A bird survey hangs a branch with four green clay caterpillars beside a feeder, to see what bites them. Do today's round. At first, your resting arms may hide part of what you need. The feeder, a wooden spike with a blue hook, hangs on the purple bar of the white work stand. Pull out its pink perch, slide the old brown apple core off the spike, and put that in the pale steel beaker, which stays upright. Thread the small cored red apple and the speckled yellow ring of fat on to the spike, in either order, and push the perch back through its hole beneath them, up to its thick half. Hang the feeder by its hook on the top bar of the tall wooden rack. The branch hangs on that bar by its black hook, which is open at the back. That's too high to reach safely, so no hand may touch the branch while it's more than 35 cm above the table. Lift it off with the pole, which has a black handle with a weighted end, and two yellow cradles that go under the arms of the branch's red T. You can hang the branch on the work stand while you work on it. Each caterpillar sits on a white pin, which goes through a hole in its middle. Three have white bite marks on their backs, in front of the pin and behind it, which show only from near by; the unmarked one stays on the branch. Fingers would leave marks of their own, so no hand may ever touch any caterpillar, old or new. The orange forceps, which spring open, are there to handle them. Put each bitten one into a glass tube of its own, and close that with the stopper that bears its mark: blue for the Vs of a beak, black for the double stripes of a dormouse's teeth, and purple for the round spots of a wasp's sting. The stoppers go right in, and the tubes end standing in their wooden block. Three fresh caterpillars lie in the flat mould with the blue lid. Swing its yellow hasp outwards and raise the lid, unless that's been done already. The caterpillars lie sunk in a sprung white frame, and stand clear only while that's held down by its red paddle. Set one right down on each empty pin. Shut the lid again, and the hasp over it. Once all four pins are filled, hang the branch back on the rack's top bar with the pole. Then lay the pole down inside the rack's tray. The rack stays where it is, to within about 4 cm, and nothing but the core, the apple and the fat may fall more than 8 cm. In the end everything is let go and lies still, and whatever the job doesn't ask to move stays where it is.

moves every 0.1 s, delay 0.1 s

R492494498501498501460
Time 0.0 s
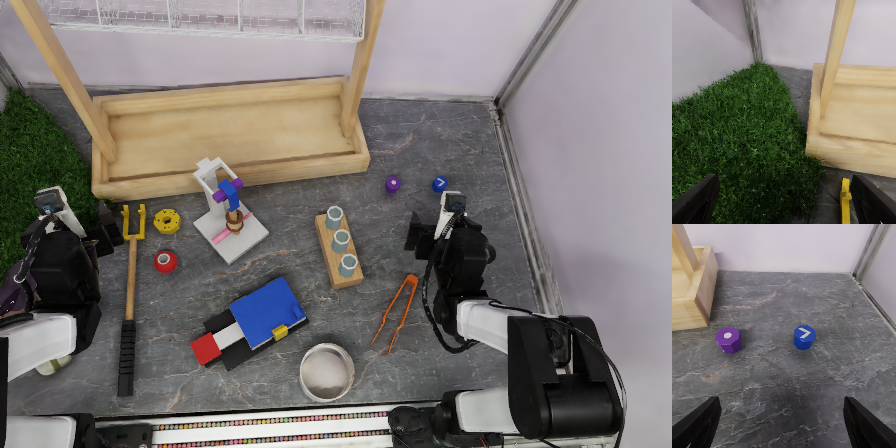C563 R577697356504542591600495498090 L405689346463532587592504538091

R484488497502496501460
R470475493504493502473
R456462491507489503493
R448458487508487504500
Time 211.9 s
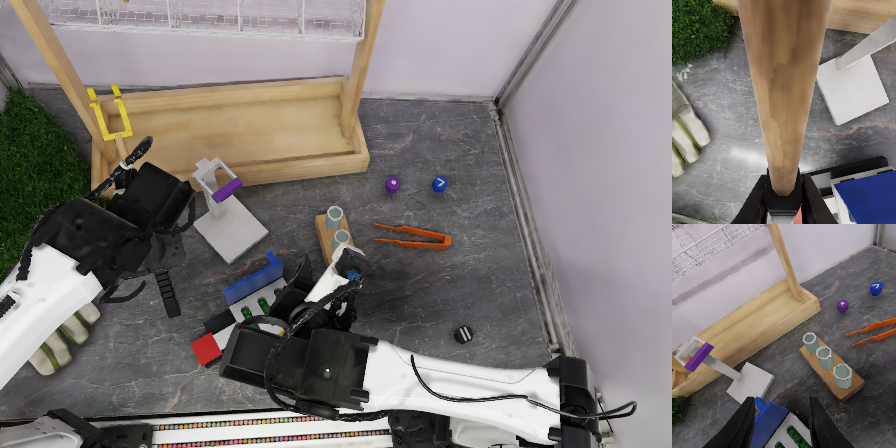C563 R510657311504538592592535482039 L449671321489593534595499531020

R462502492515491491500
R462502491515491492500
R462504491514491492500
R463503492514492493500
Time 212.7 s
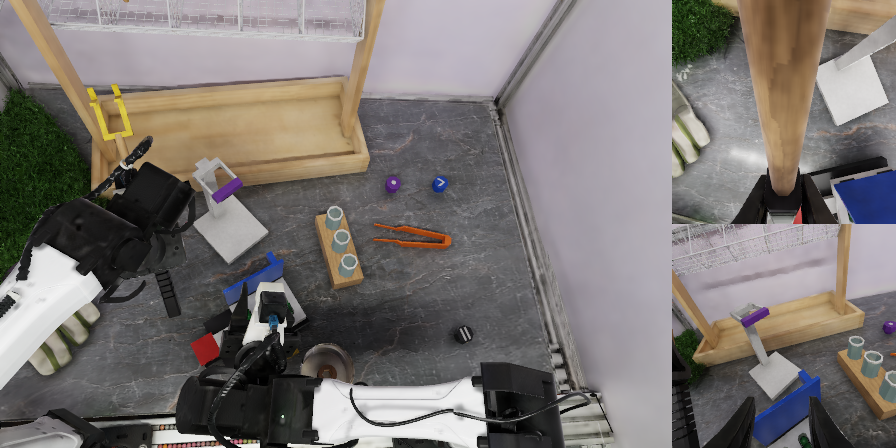C563 R490664305489520597598520507039 L449671321489593534595499531020

R467502492510495499500
R469502492509495499500
R469506491508494498500
R468508491508494498500
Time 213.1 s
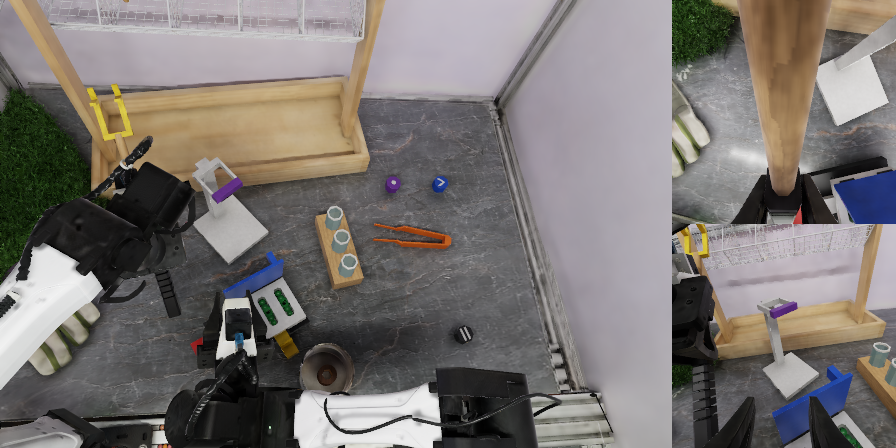C563 R481667303483513598598513515039 L449671321489593534595499531020

R466509491508494499500
R465510490508493499500
R462510490508492499500
R460508490508491500500
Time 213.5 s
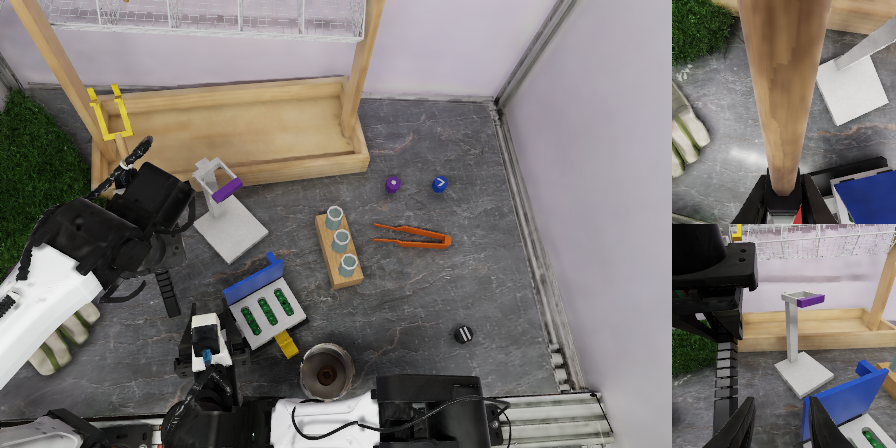C563 R471674301478507597598504522039 L449671321489593534595499531020

R459505490508490501500
R469497492506492504500
R476492501505494505500
R481490507503495506500
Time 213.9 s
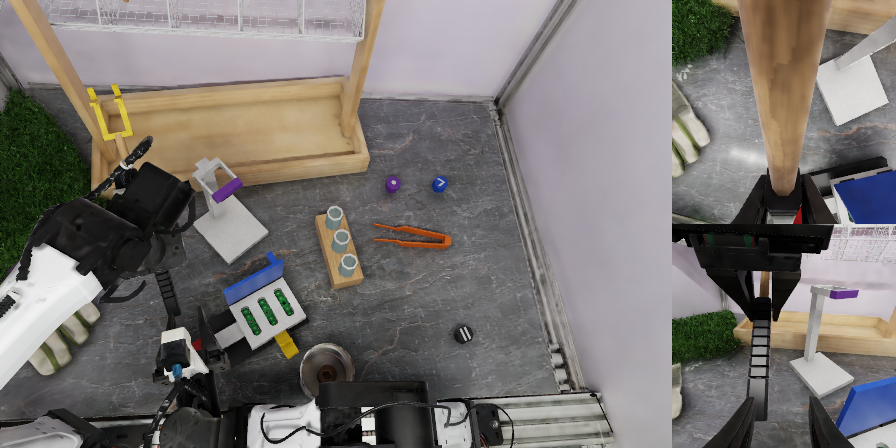C563 R462679299472502596596496528039 L449671321489593534595499531020

R481492511503496505500
R484497512502496504500
R488499513502497503500
R491498511501497504500
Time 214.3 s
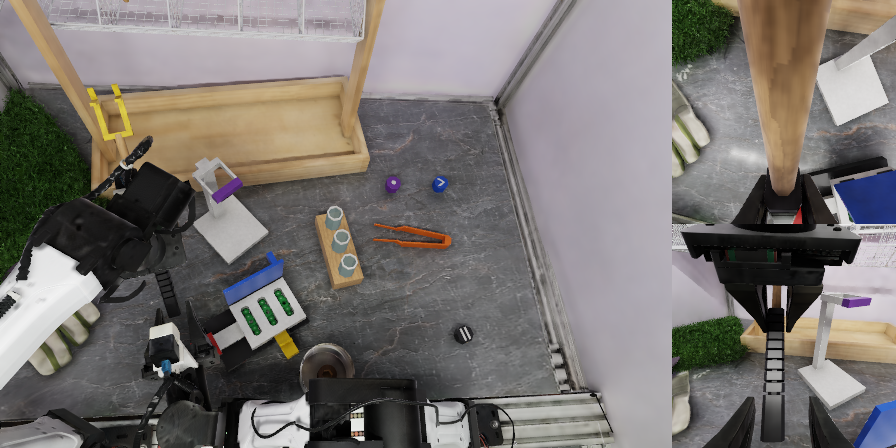C563 R458678302470500596595497530039 L449671321489593534595499531020

R491497510501497504500
R491496510501497505500
R491497510501497504500
R491498509501498504500
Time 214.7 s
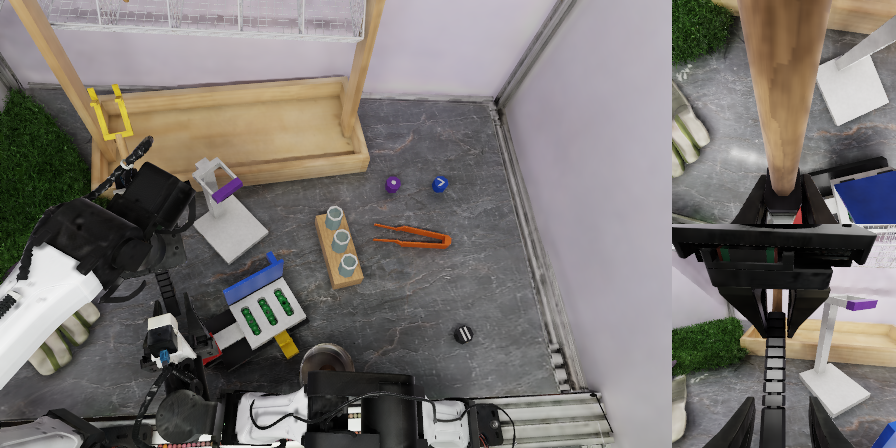C563 R457678304470500595595497530039 L449671321489593534595499531020

R492499506501498504500
R493499503501498504500
R494499502501498503500
R495499502501498503500
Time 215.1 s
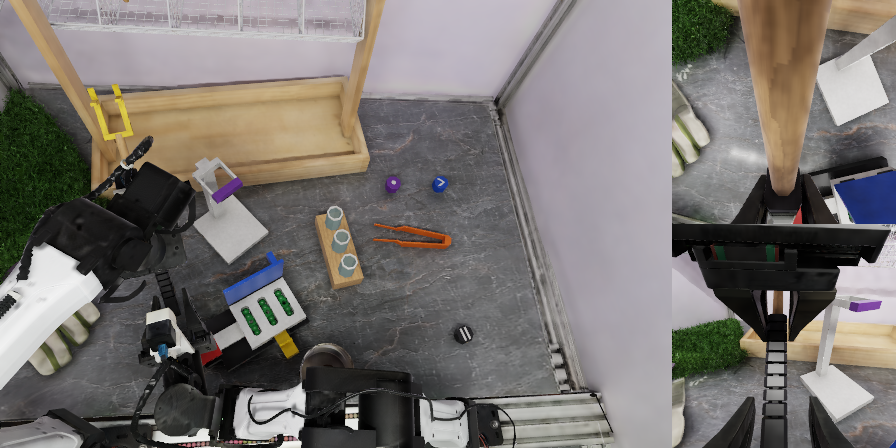C563 R456678306470499595595498530039 L449671321489593534595499531020

R495498502501498504500
R495498502501498504500
R496498502500498503500
R498498501
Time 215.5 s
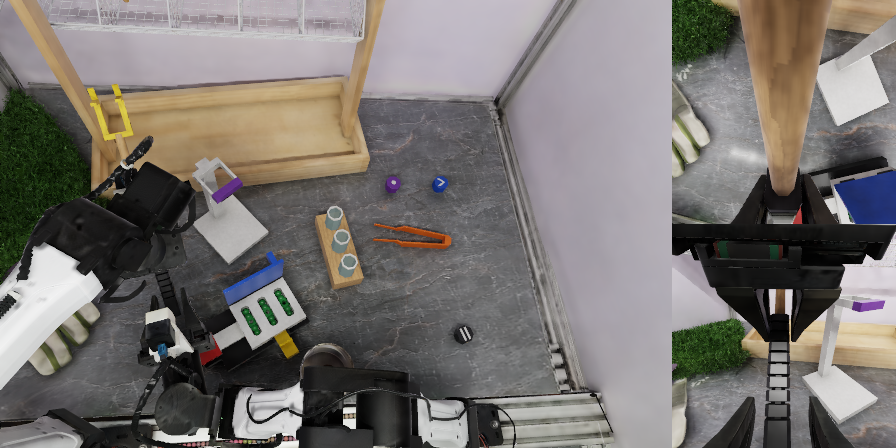C563 R455678306469499595595499531039 L449671321489593534595499531020

R499497500
R499498500
R500498500
R500498500
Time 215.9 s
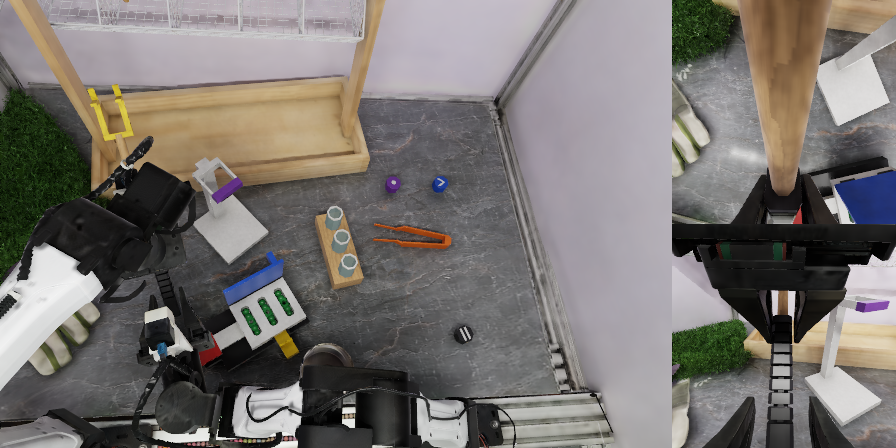C563 R454678306468499595595499532039 L449671321489593534595500531020

hold
hold
hold
hold
R498498505
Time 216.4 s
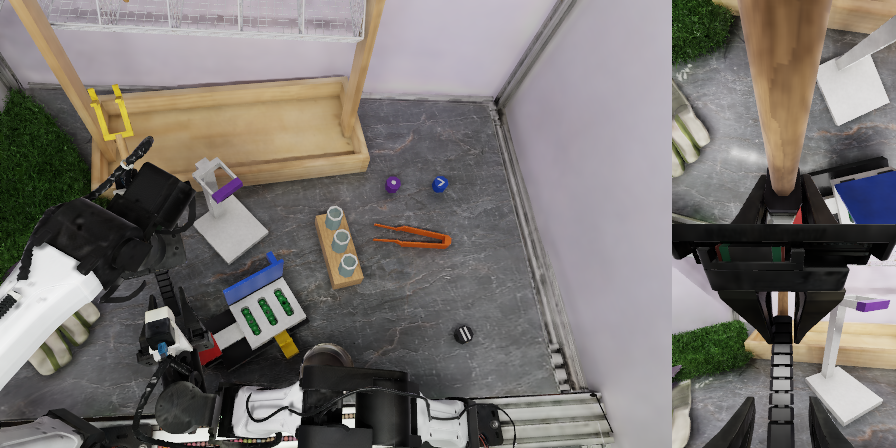C563 R454678306468499595595500532039 L449671321489593534595500531020

R495497511501499500500
R494497516
R495501517
R495504512
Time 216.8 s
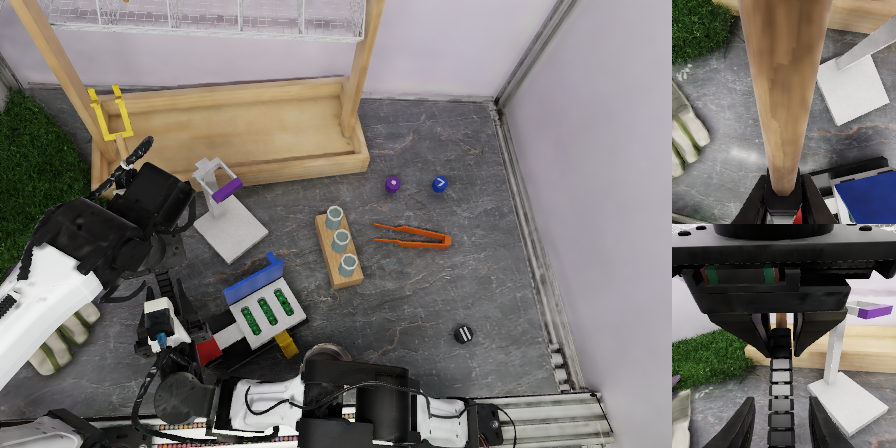C563 R453675310468497595595503532039 L449671321489593534595500531020

R494507508500499496500
R494509506500499496500
R495511507500499495500
R496512508500500495500
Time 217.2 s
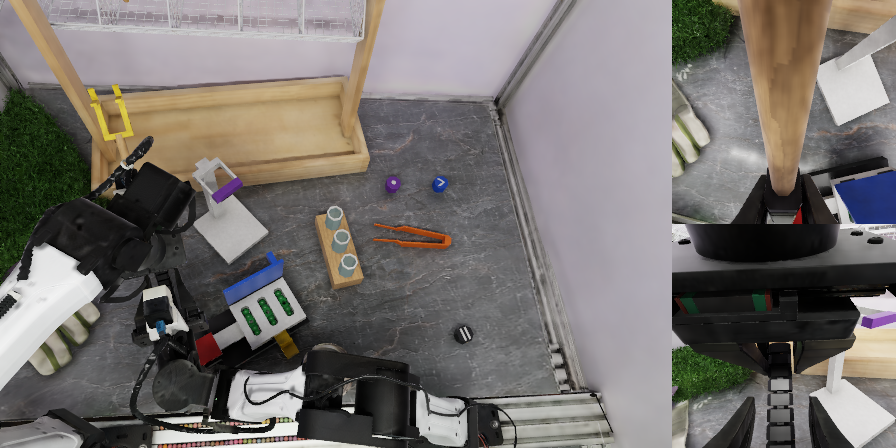C563 R452674313468496595595505532039 L449671321489593534595500531020

R496511509500500495500
R496510507500500495500
R497511504500499495500
R497511502500499495500
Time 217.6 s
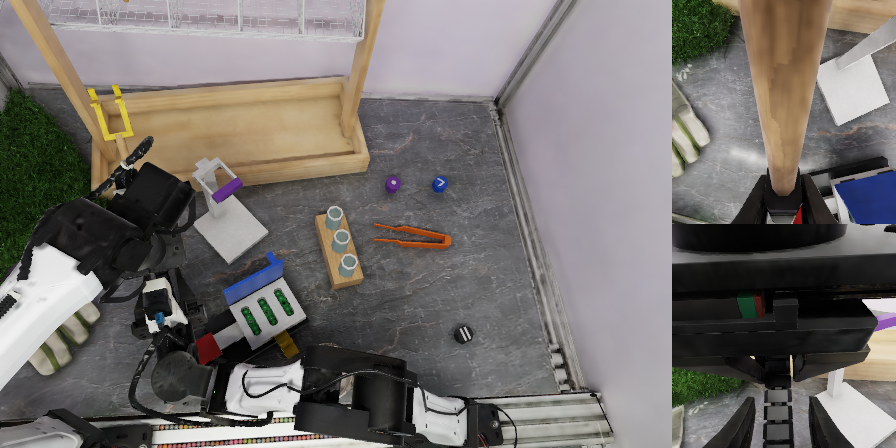C563 R452674316469496595595505532039 L449671321489593534595500531020

R497511500500499495500
R498511500500499495500
R498511500500500495500
R498511500500500495500
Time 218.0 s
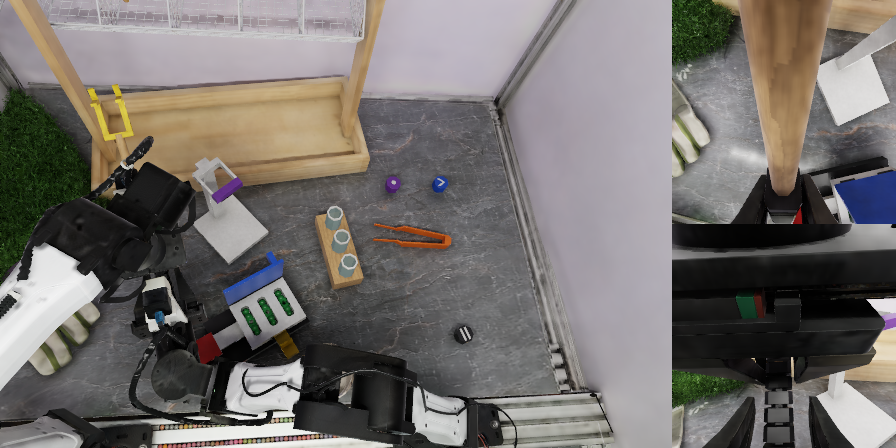C563 R451674316468496595595504532039 L449671321489593534595500531020

R499509500500500496461
R499506500500500497461
R500502500500500498482
R500501500500500498481
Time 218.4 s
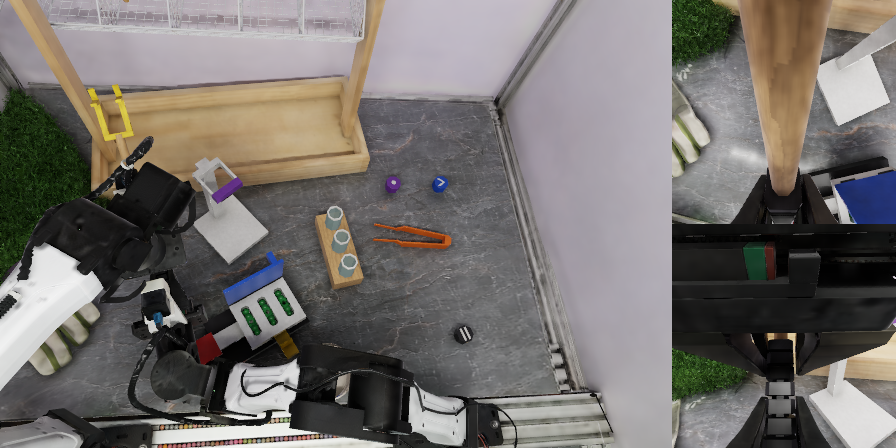C563 R451676316468497595595502532020 L449672321489593534595500531020

R500501500500500498481
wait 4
L500500500500500500519
L500500500500500500519
L500500500500500500516
R500496500500500504490
R501493500500500506490
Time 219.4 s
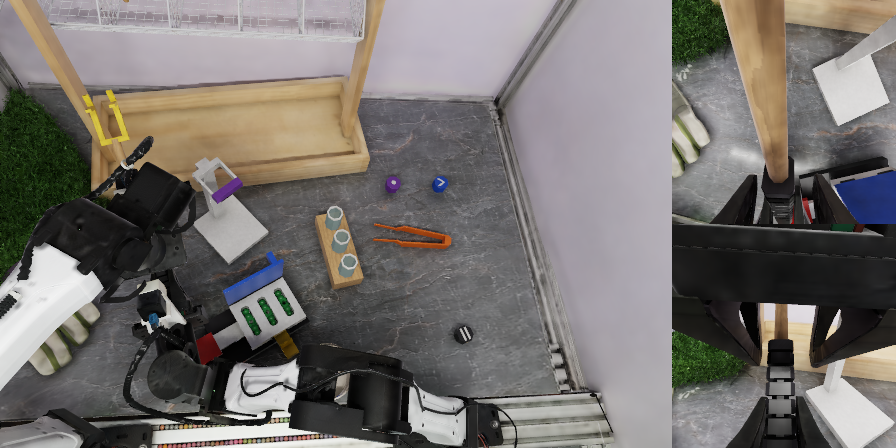C563 R451679316468499595595495532020 L449672321489593534595500531037

R501492500500500506490
R501492500500500506490 L498493495498500501500
R501493500500500506490 L496485490496500502500
R501493500500500505490 L498473493498500501500
R501494500500500504490 L501466497500500499500
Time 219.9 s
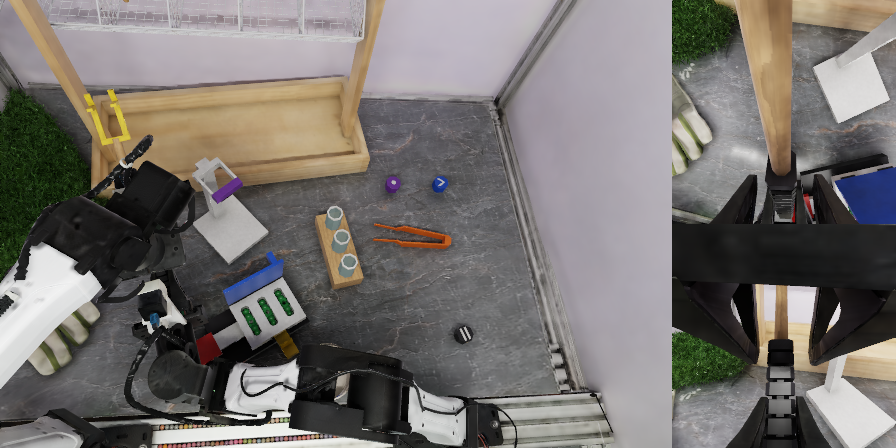C563 R451678316468499595595498532020 L449668321489594534595500531037

R501495500 L489467496
R501496500 L477470493
R501497500 L474479491497500502500
R501497500 L484472496503504501500
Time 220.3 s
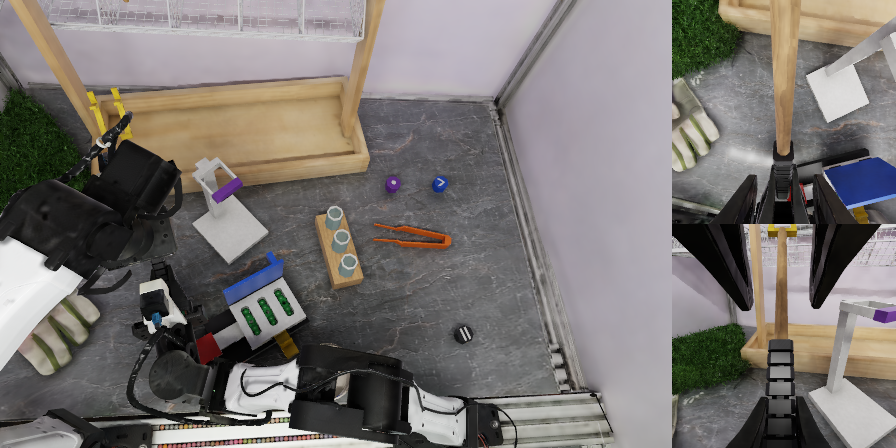C563 R451678316468498595595500532020 L446658321490593535595498532037

R501497500 L499463500509509499500
R501497500 L503466502510508498500
R500497500 L513467506513509497500
R501498500 L522471509515511497500
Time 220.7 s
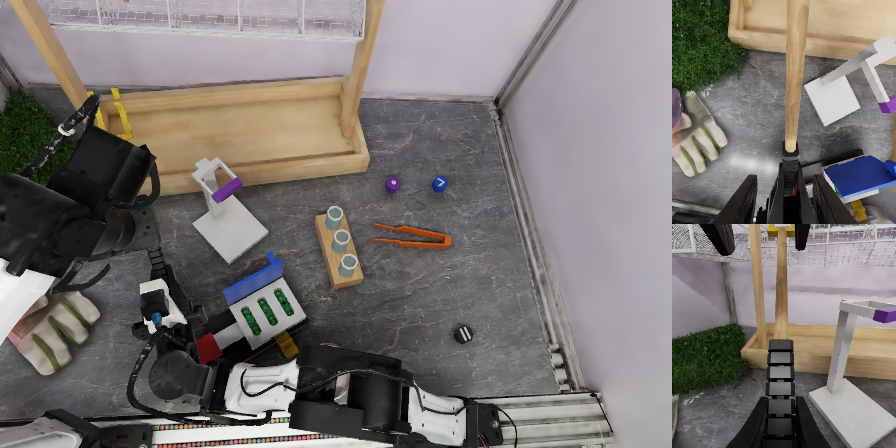C563 R451678316468498595595500532020 L446651322493591542596495527037

R501498500 L523475512514510497500
R500498500 L523469519519510496500
R500498500 L523463523522509495500
R500497500 L517466520520507496500
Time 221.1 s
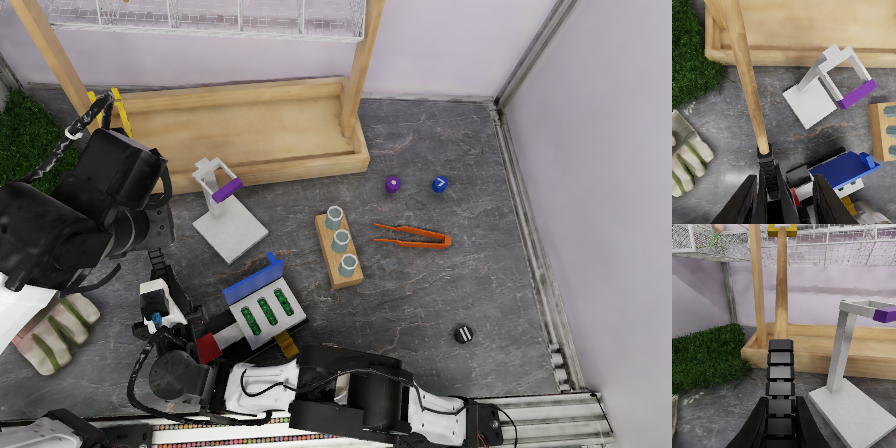C563 R451678316468498595595500532020 L453646325501586551598490515037

R500497500 L518463522521509495500
R500498499 L518460525523510494500
R500498500 L520455529526512493500
L520453531528513493500
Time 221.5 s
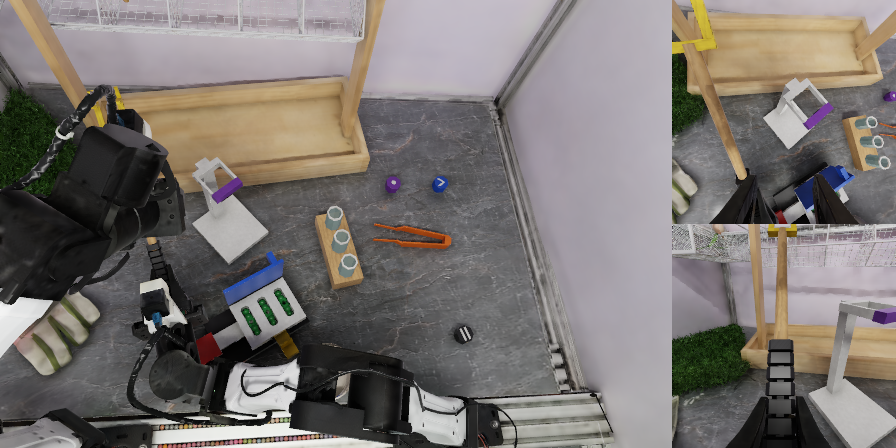C563 R451677316468498595595500532020 L459637332511574566599483502037

L519455531528514493500
L519455532528515493500
L516452533529515492500
L515449533530516492500
